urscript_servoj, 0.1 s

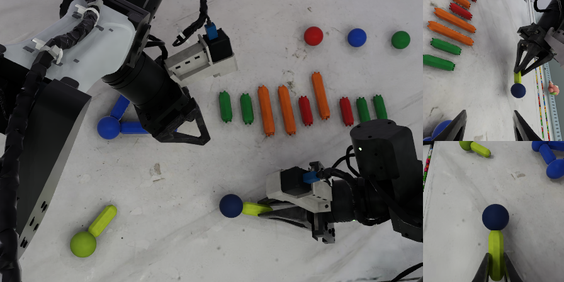R joints 28 68 18 -6 -37 -41, 161 -100 35, 9 74 -66, 99 -14 -2, 16. L joints -28 111 75 -45 53 38, 270 8 87, -30 -75 -59, -84 -8 53, 53. Camera 3 201 728, 34 -30 -89, -11 -95 27
servoj([0.4962, 1.1782, 0.3092, -0.1044, -0.6497, -0.7179]) # right
rq_move(212) # right
servoj([-0.4859, 1.9359, 1.3116, -0.7787, 0.9266, 0.6685]) # left
rq_move(114) # left

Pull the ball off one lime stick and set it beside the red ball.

servoj([0.4872, 1.2745, 0.3288, 0.1062, -0.6383, -0.5890]) # right
rq_move(255) # right
rq_move(112) # left
